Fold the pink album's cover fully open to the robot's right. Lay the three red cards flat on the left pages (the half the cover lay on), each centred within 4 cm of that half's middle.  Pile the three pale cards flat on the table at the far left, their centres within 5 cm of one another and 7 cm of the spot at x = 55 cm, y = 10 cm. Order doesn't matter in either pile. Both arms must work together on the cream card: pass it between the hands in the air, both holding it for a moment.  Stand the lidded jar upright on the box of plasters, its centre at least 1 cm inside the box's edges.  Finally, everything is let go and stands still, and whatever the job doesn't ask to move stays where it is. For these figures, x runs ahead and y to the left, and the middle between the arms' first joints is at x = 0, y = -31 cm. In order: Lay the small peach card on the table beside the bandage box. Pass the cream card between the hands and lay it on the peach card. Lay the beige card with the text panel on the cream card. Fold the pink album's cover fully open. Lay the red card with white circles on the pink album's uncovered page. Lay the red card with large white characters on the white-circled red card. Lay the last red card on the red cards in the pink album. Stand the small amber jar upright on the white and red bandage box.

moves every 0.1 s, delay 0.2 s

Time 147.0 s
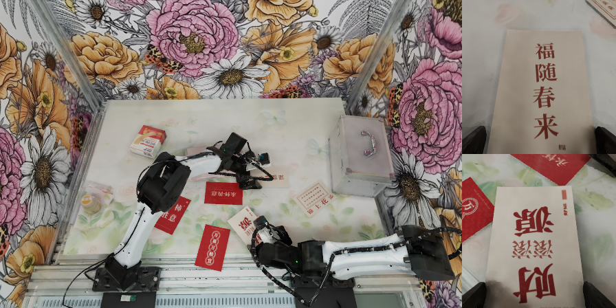C557 R521734318456571555580503559090 L527740381572569503504500400095

L496505491498501503495
L496505491498501503495
L496505492498501503494
L495505493498500503494
L495505494498500503494
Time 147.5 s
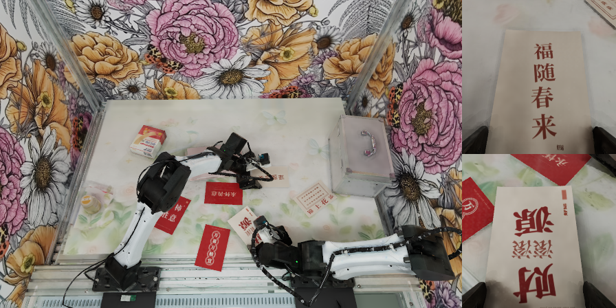C557 R521734318456571555580503559090 L527740381572569503503501400090

L495505495498500503495
L495505495498500503507
L495505496498500503500
L497496498498501502500
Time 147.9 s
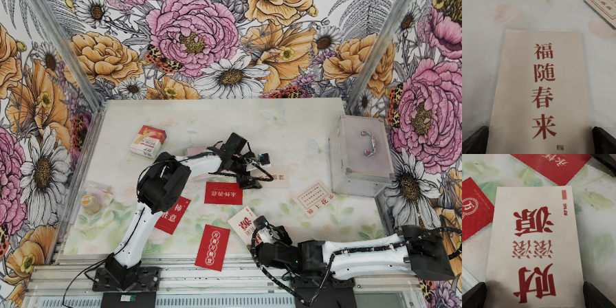C557 R521734318456571555580503559090 L527740381572569503503500400089

L499487501499502502500
L500477501
L500467502
L501453502
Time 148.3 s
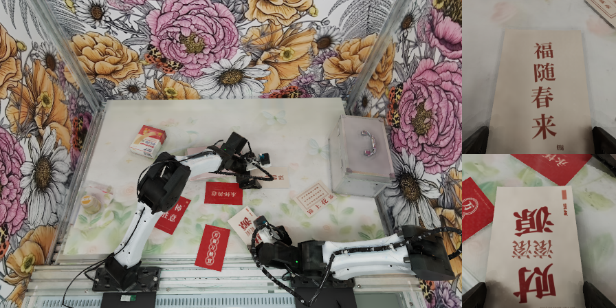C557 R521734318456571555580503559090 L527740380570571501503499400089

L503440505504501497500
L505432507506501495500
L506419510508501493500
L507423511509501491500
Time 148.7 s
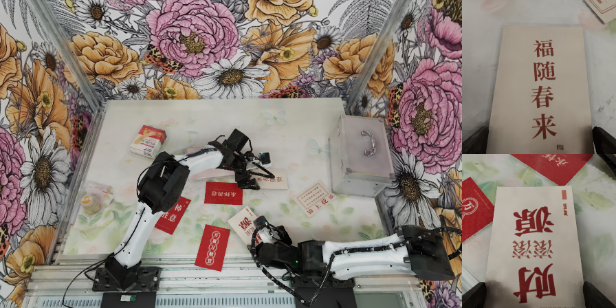C557 R521734318456571555580503559090 L525738378565576495503491400089

L508430512511501490500
L507426511511501490500
L506424511510500490500
L507427513511500490500
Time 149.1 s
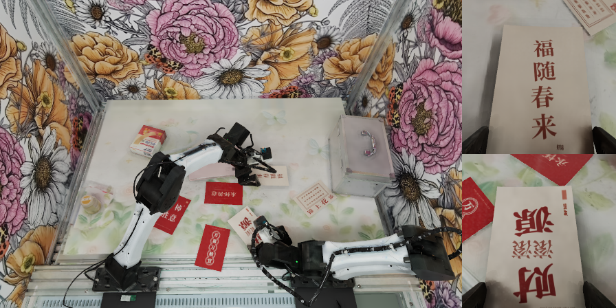C557 R521734318456571555580503559090 L525731378564577494503490401089

L493428517512497490500
L479432520511494490500
L470435520511492490500
R499490507500497500500 L461443525511489491500
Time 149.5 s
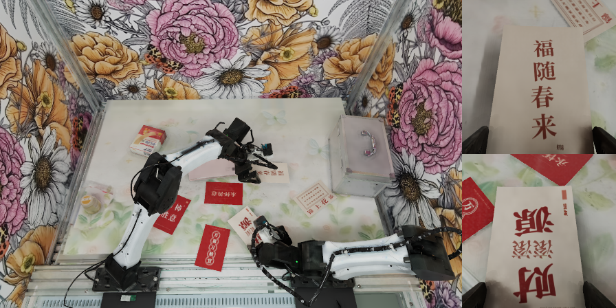C557 R521734318456571555580503559090 L524724378564577495504490401089

R497481514500495500500 L460449526511488491500
R496473519501493500500 L462454526511488491500
R494479511501491499500 L476455523512492490500
R493488515500486497500 L476454525513491490500
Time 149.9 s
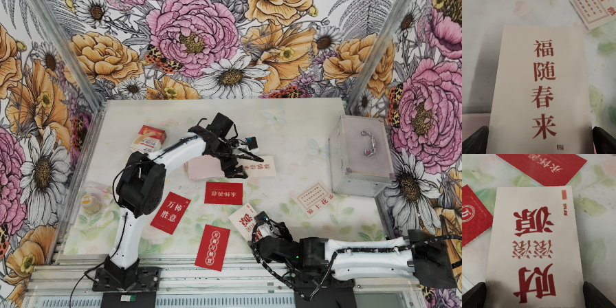C557 R521731322456571556581505558090 L510720381563577501514490401089

R493495522500483496500 L473453526514491491500
R491493533500481497500 L465453526514489491500
R484490521501480500500 L473452526514491491500
R477484521502477503500 L472453526514491491500
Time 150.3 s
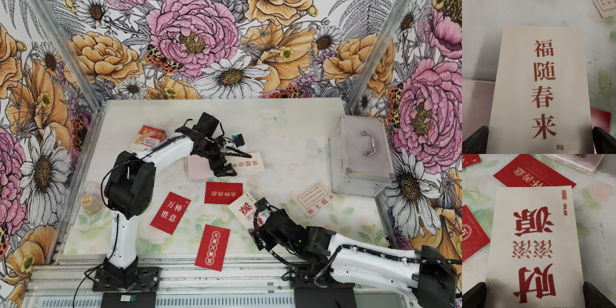C557 R522726328455571554579504561090 L501721383563578505521489403089

R476483524503475504500 L471455526514491492500
R478480534503477504500 L464458524513489492500
R480483526504480505500 L471457523514491493500
R479484523504478504500 L471456524514491493500
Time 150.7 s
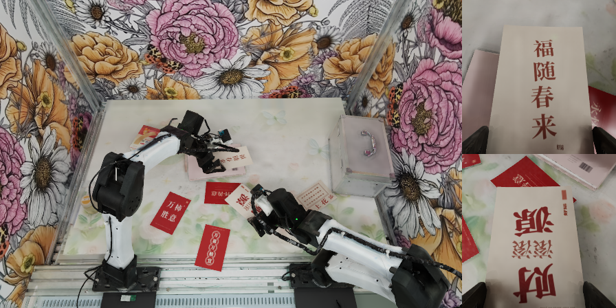C557 R521724340451575545571503571090 L488719387562578513532490406089

R482484525503478504500 L470456525515491493500
R482483534503478504500 L463458525514489493500
R486488524502482503500 L470458523514491494500
R486491519501481503500 L469457525515491494500
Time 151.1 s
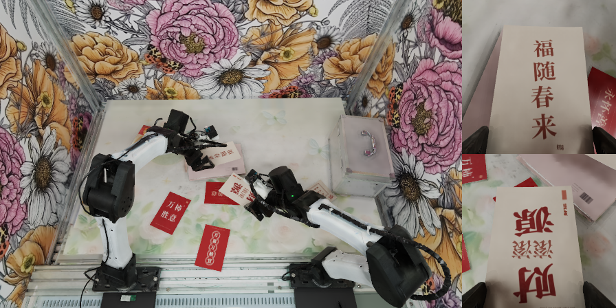C557 R517720351444574538559504580090 L477719390560578519541490409089

R487492520500480502500 L469458524515491495500
R486490529499479502500 L462459524515490495500
R490493521499483502500 L469459523514492495500
R490494517498483502500 L467459524515491496500
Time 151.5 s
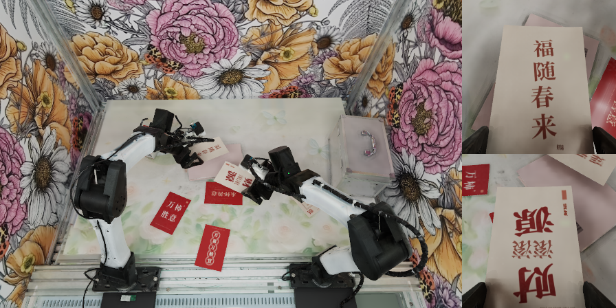C557 R513716362438572531547503588090 L466719394558577525550491414089

R490495516497482501500 L467459523515492496500
R489494525497481501500 L461459524515490496500
R492497517497484501500 L468459521515492497500
R485500507496487501500 L466459521515492497500
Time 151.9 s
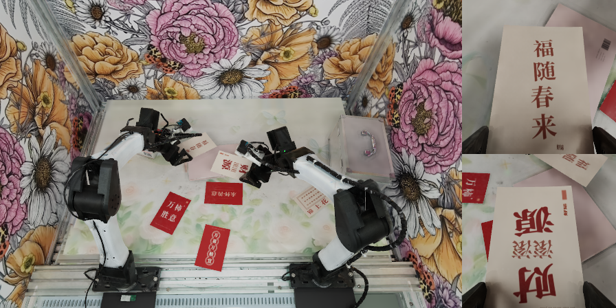C557 R510712373434572523535502594090 L455719397555577531559490420089

R478501500495489501500 L466459522515492498500
R471500505495490502500 L460459523515491498500
R475501502496492502500 L467459522515493498500
R484504496495494502500 L465459523515492499500
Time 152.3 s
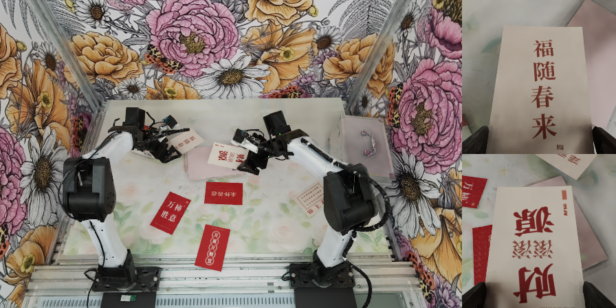C557 R507709381433572518526501596090 L443719400552577536567491426089

R493506491495496501500 L464459524515492499500
R496506492496496501500 L458459526515491499500
R495506493496496502500 L464460525515493500500
R495506493496496502500 L463464525514492500500
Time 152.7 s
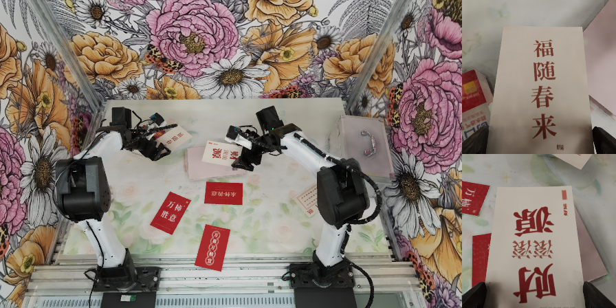C557 R503709383432572515523502597090 L432718403548577542573491433089

R495506493497497502500 L463468524512492500500
R496505494497497501500 L457471525512491500500
R497503495 L463471523511492500500
R498502496 L461470522511492501500
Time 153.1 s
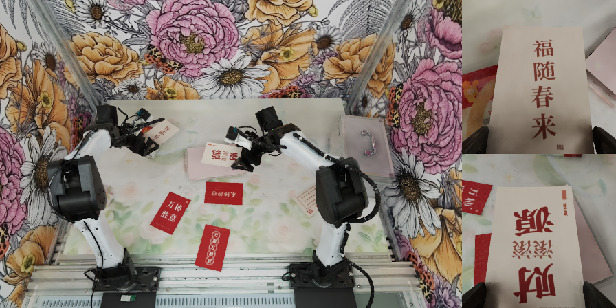C557 R502710382432572513522504598090 L421716407544576548579493439089

R499501498 L460469523511491501500
L454469525511490501500
L461471521511491501500
L459471521511491502500
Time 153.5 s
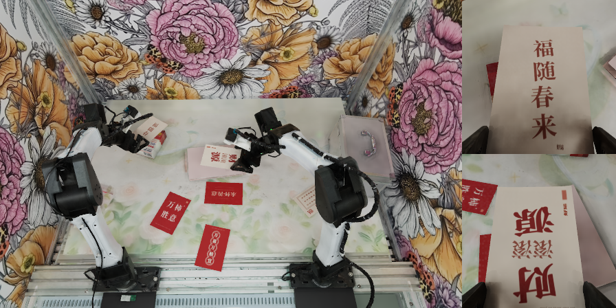C557 R502710381431572510520506598090 L410716410539576552584493446089

L458470521511490502500
L452469525511489502500
L458469521511490502500
L459478519510491503500
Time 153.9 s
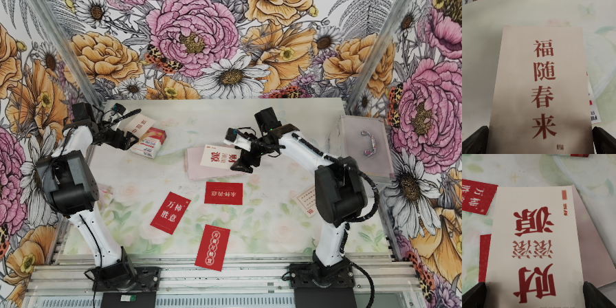C557 R502710381431572510520506598090 L401716413535576555588493453089

L461486519510491503500
L464488521510492503500
L470496519511494503500
L477501519513496504500
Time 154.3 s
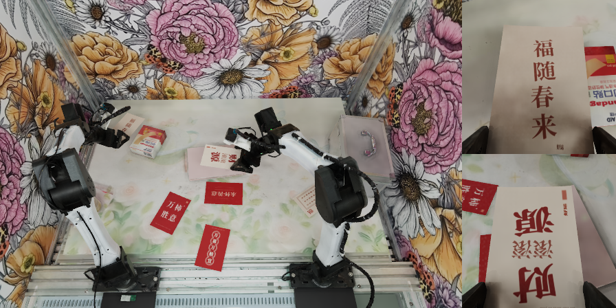C557 R502710381431572510520506598090 L390718415530576558592493461089

L484494519514497504500
L487500516513498504500
L487500516512498504500
L487499517512498504500
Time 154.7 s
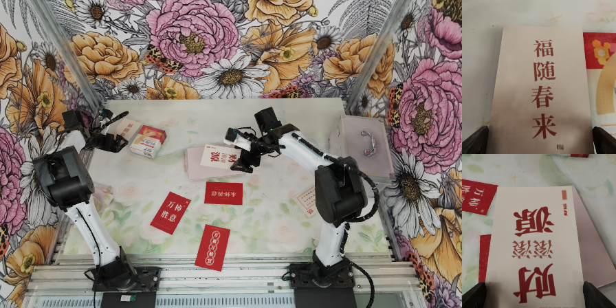C557 R501710381431572510520505598090 L386728416528577558594492466089

L487491517512498504500
L487488517513499504500
L488485516513499504500
L488486516512499504500
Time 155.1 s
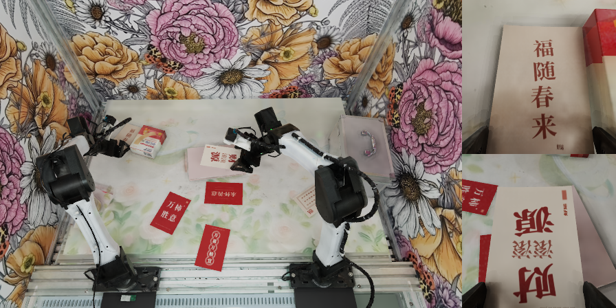C557 R501710381431572510520505598090 L385736416527577558594493466089

L489487515511499503500
L488486515511499503500
L489486514511499503500
L490487512510499503500
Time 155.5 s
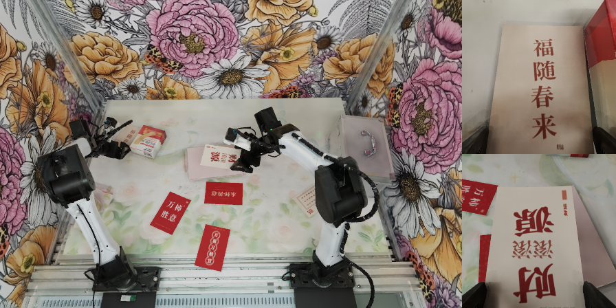C557 R501710381431572510520505598090 L385739417526576559594494466089

L490489511509499502500
L491490510508499502500
L491490509508499502500
L492489508507499501500
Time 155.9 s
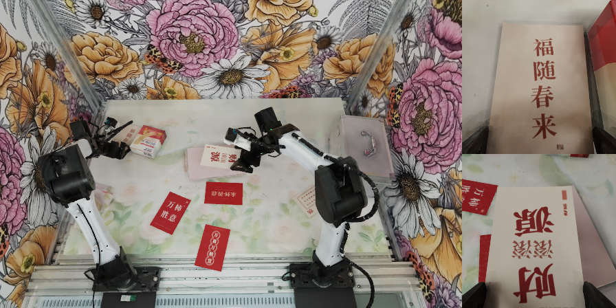C557 R501710381431572510520505598090 L385740418526575561594496466089

L492489507506499501500
L492489506506499501500
L492489506506499501500
L493489506505499501500
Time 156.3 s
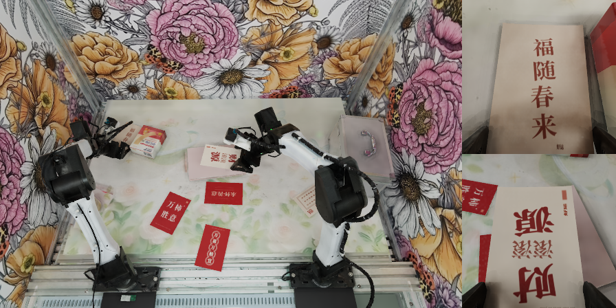C557 R502710381431572510520505598090 L384740419525574563594497466089

L494489505504499501500
L496489505504499500500
L498490505504500500500
L500491505503500500500
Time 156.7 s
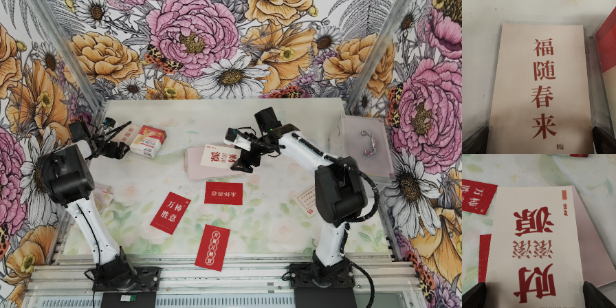C557 R502710381431572510520505598090 L383740419524573564594498467089

L501492503
L501493502
L501493502
L501493502
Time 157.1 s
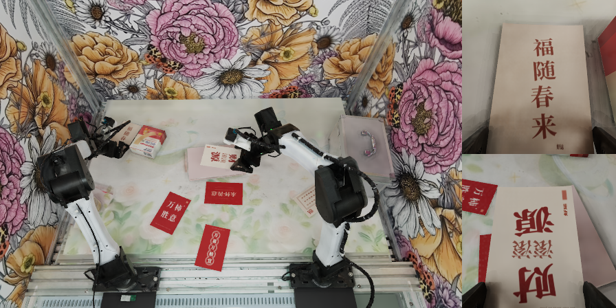C557 R502710381431572510520505598090 L382739419524572565595498467089

L500494502
L500494502
L500494502
L500494502
L500494502
L500495502
L500495502
L499495501
L499495501
L499496501
L500498501
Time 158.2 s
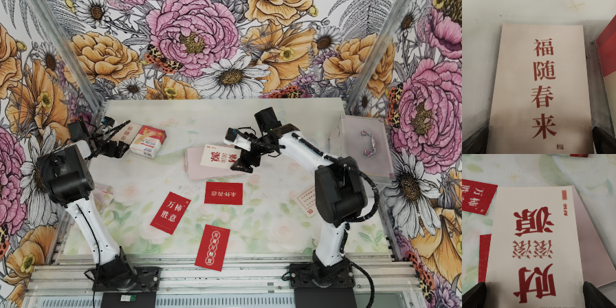C557 R502710381431572510520505598090 L382739420524572566594498467089

hold
hold
hold
L500501500500500500514
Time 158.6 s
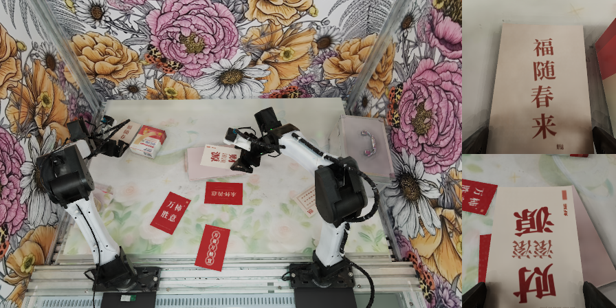C557 R502710381431572510520505598090 L382738420524571566594499467089

L500501500500500500506
hold
hold
hold
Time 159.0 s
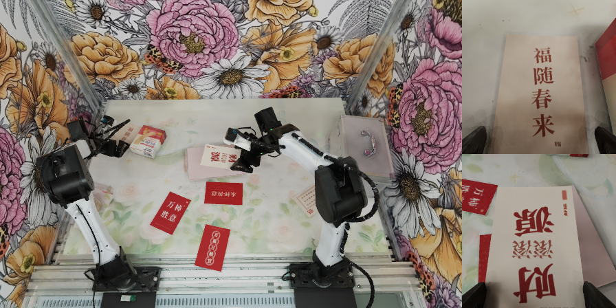C557 R502710381431572510520505598090 L382738420524571566594499467094

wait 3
L500490500
L500479500
L500460500
L500444500
L502436498500501501500
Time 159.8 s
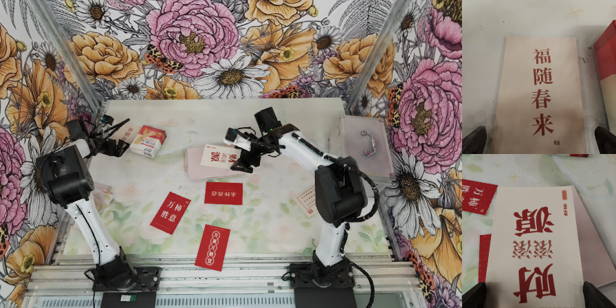C557 R502710381431572510520505598090 L382735420524571566594498467094

L505437495
L518457488497507499500
L531476481495513498500
L537493480494515498500
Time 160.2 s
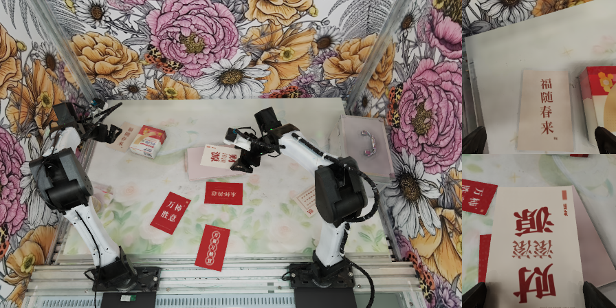C557 R502710381431572510520505598090 L381713422522568570594503467095

L544500480494519499500
L547499481497521500500
L542498482498520501500
L543497481499520501500
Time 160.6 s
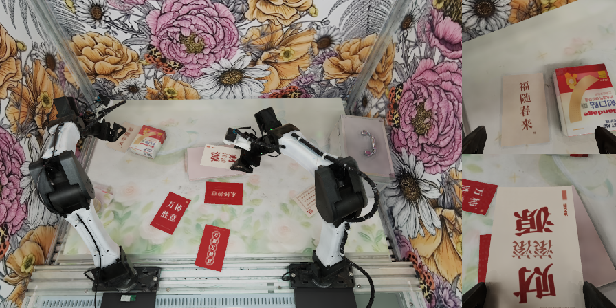C557 R502710381431572510520505598090 L389708418531570565590500457095

L545499479499521501500
L541503479498520500500
L544504478498521500500
L545505477498521500500
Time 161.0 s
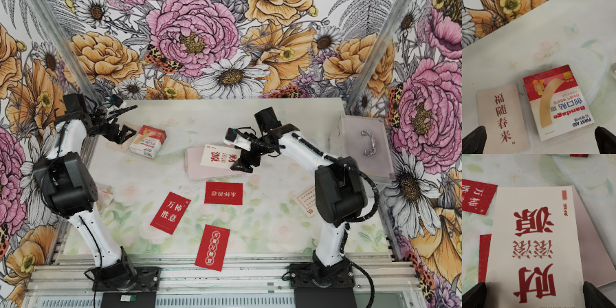C557 R502710381431572510520505598090 L402704415541570558581502441095

L541504478498520500500
L543502477498521499500
L544502477498521499500
L540501479498519499500
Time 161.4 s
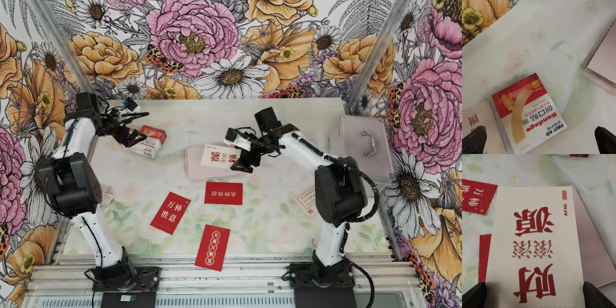C557 R502710381431572510520505598090 L416704410552570549566503425095

L542498479499520499500
L543495479500521500500
L539494481500520500500
L540494480500520499500
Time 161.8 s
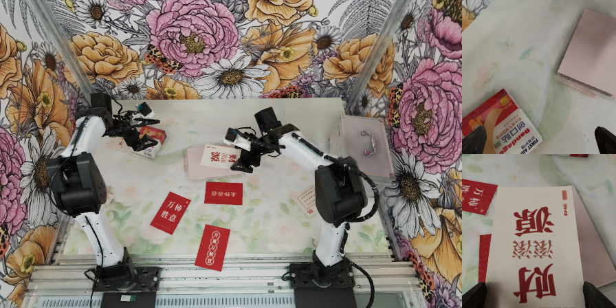C557 R502710381431572510520505598090 L428704406560571537551501414095

L541496479500521499500
L537500480498519499500
L540501479498520499500
L541503479497521499500
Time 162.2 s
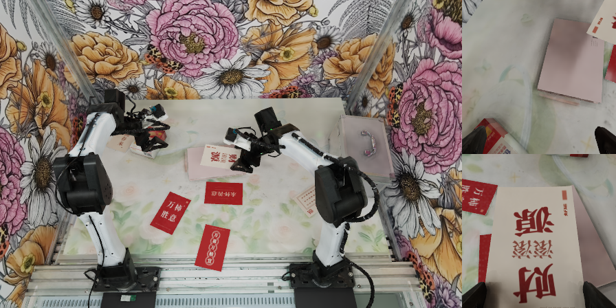C557 R502710381431572510520505598090 L440700402565571527534505406095

L537507479496519499500
L539511479494520499500
L539514478493520499500
L536515480493519499500
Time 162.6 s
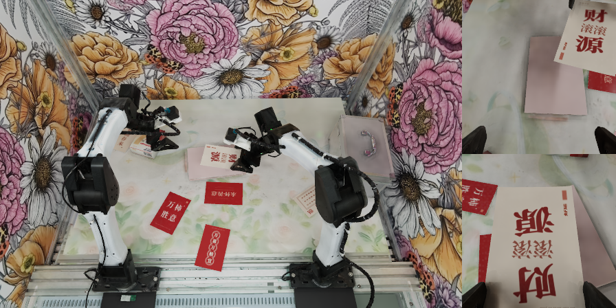C557 R502710381431572510520505598090 L452696398569570519517509402095

L537514478493519499500
L534514478493518500500
L532514480493516500500
L525515482492513500500
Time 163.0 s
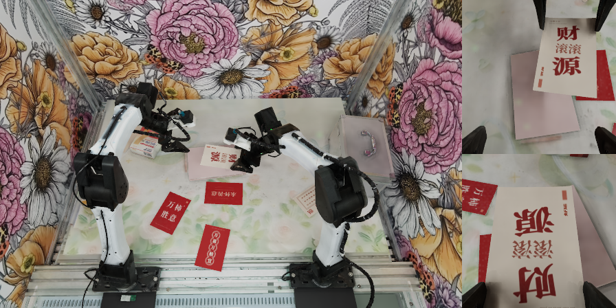C557 R502710381431572510520505598090 L465695394571570505497510401095

L519520485492509500500
L514523487492506500500
L513524489492505500500
L512526490492504500500
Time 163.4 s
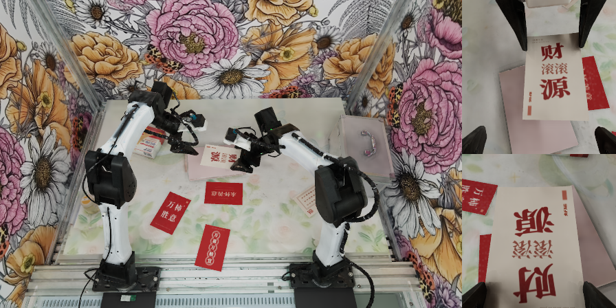C557 R502710381431572510520505598090 L473695390571571497485511402095

L511526491492503500500
L510528492492503500500
L509527493492503500500
L510526493492502500500
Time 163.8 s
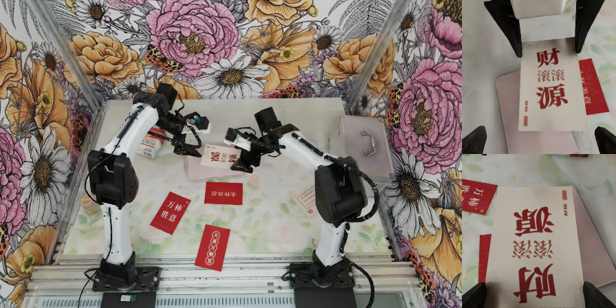C557 R502710381431572510520505598090 L476696389571571495482511402095

L508526493492502500500
L506525493491501500500
L504523494491501500500
L503522494491501500500
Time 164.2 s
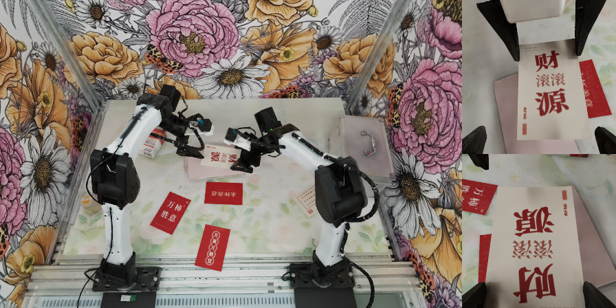C557 R502710381431572510520505598090 L478697389571570494480512403095

L502522493491501501500
L502521493491501501500
L502518493492501501500
L501512493494500500500
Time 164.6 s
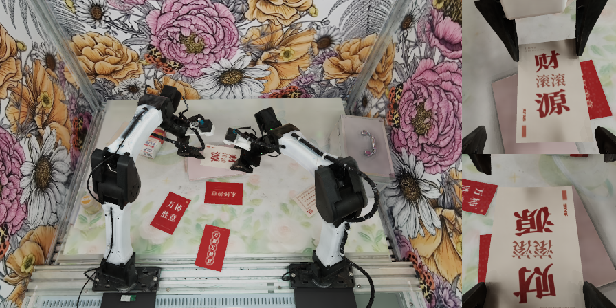C557 R502710381431572510520505598090 L479699389571570493480510402095

L500504495497500500500
L500499497
L500496500
L500496500
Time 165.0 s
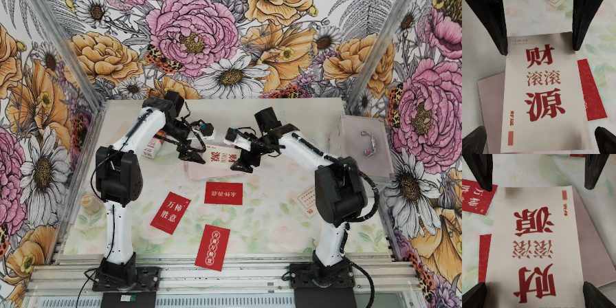C557 R502710381431572510520505598090 L479704387570570488480504402095

L500496500
L500497500
L500497500
L500497500
L500497500
L500497500
L500497501
L500497501
L500497500
L500497500
L500497500
L500497501
L499498501
L500498501
hold
L498502500499499500500
L498505499498497500500
L497508499498496501500
L496510499497495501500
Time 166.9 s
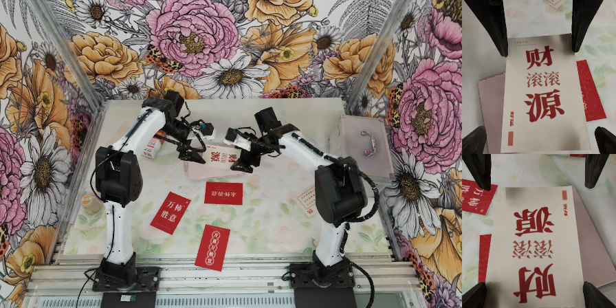C557 R502710381431572510520505598090 L479703387570570488480503402095

L497508501498496501500
L497508503
L498509503
L498508503
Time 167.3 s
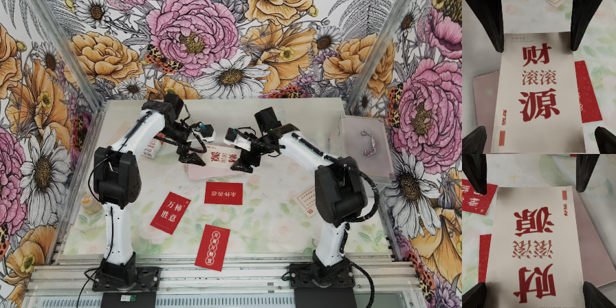C557 R502710381431572510520505598090 L479705386570570488483500401095

L498507502
L498505502
L498505502
L497505501
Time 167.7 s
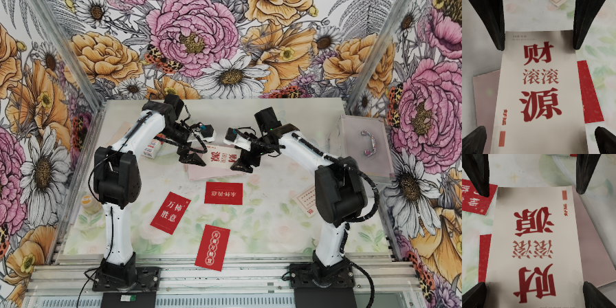C557 R502710381431572510520505598090 L479706386571570489484500401095

L497505501
L498504501
L499502501
L499502501
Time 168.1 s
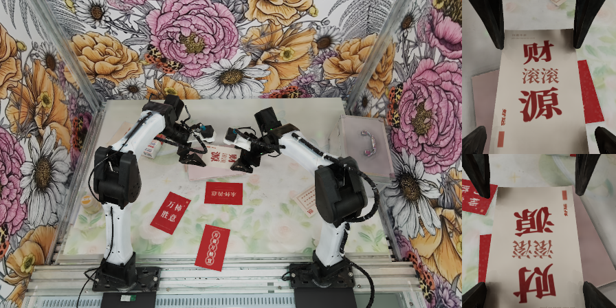C557 R502710381431572510520505598090 L479706386570570489484500401095

L499502501
L499502500
L499502500
L499502500
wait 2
L498501501
L497501501499500500500
L497502501
L497504501498500500500
L498504501
L498504501
L498504501
L498504501
L498504501
L499504501
